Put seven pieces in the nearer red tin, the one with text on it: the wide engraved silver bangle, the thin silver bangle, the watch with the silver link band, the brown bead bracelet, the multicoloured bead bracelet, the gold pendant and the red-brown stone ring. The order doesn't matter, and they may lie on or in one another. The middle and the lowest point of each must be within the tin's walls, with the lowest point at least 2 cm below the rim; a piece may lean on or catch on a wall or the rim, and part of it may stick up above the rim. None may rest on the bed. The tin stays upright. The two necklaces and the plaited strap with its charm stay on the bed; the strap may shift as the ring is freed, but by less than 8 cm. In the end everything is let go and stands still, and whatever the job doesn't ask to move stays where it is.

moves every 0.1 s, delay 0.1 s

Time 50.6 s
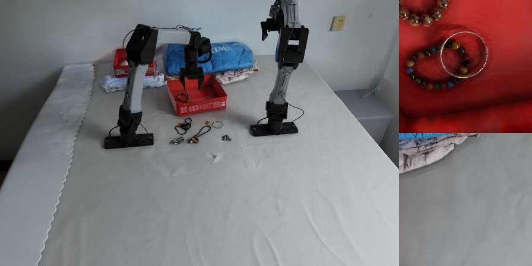C538 R581640599492589546599503512092 L491691567502600501600498507062

L491492468502521499500
L491489461503524498500
L493487461504525497500
L492489462504525497495
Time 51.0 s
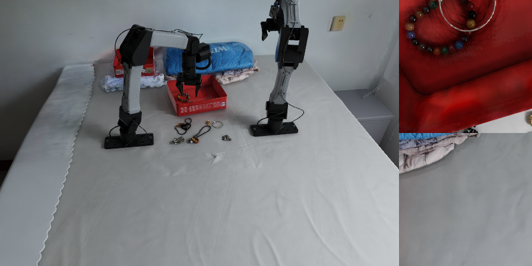C538 R581640599492589546599503512092 L488691555500600499599500487062

L492491462503525497495
L492492462503524497495
L492492462503524497500
L492492462502524497500
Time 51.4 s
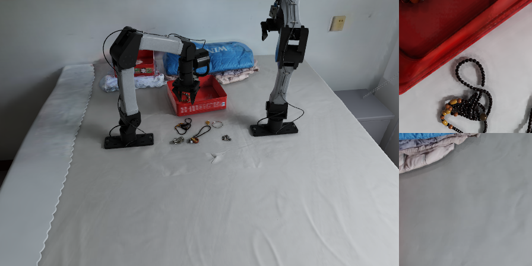C538 R581640599492589546599503512092 L486691541501600499593499463056

L492493462502524497500
L490494462502524498500
L487495460501524499500
L490494474501516499500
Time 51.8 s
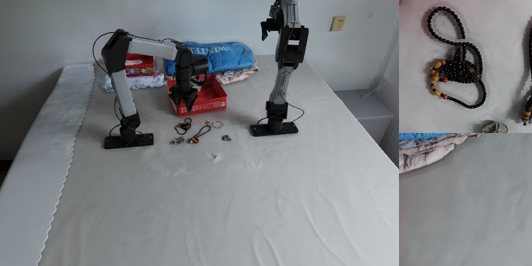C538 R581640599492589546599503512092 L483691527502600500580498441055

L490494475501516499500
L490495470501518499500
L488496464501521499495
L489497468501520499495
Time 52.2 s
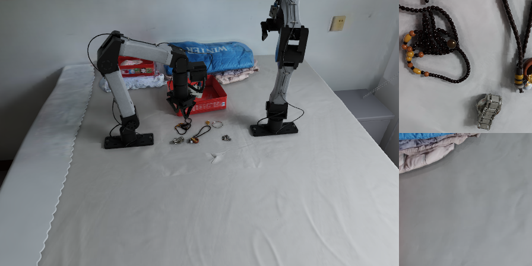C538 R581640599492589546599503512092 L481691517502600500568498426054

L490497476501516499500
L493502484501513499500
L495504489501510498500
L497506492501509498500
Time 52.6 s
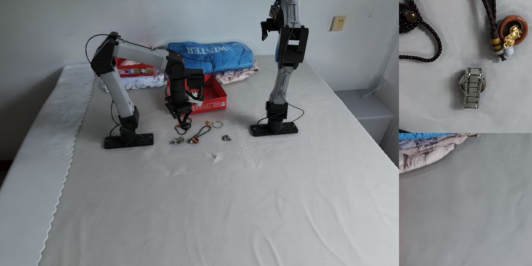C538 R581640599492589546599503512092 L479692508501600499554499416051

L500504494500508496500
L500502495500507496500
L499500496500505497500
L499500497500504499500
